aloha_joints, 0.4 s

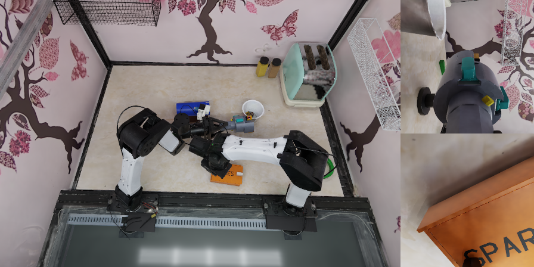R joints 67 103 65 -51 -1 101, 130 -17 39, -1 2 -100, -59 -81 -1, 0. L joints -35 120 40 79 43 -87, 297 -51 116, 19 -98 -3, -5 -4 100, 34. Camera -130 20 875, 46 3 -89, 3 -100 -2
[-0.614, 2.091, 0.692, 1.376, 0.755, -1.514, 0.36, 1.167, 1.800, 1.138, -0.889, -0.017, 1.759, 0.00]

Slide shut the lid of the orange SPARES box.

[-0.614, 2.091, 0.692, 1.376, 0.755, -1.514, 0.00, 1.178, 1.906, 1.195, -0.880, -0.015, 1.798, 0.00]
